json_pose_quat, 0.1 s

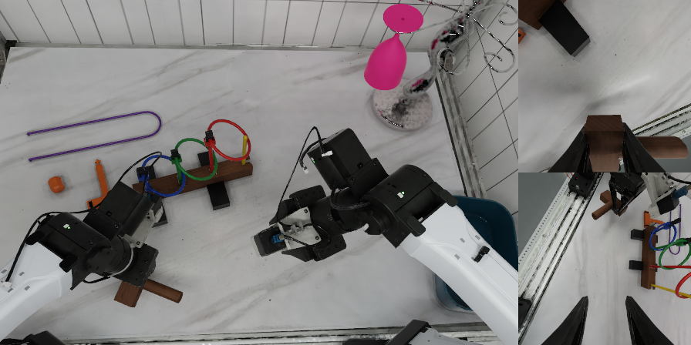R 187 -73 211, -1 56 -83, 91 34 22, 47. L 174 172 87, 10 -16 -98, -39 -92 11, 36. Camera 0 11 849, 42 -7 -90, -3 -100 6
{"right": {"position": [0.187, -0.073, 0.211], "rotation": [0.162, -0.518, -0.804, -0.243], "gripper": 0.047}, "left": {"position": [0.174, 0.172, 0.087], "rotation": [0.071, 0.976, -0.193, 0.067], "gripper": 0.036}}

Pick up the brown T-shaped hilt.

{"right": {"position": [0.193, -0.051, 0.228], "rotation": [0.050, -0.530, -0.793, -0.297], "gripper": 0.048}, "left": {"position": [0.191, 0.138, 0.113], "rotation": [0.128, 0.976, -0.130, 0.121], "gripper": 0.024}}
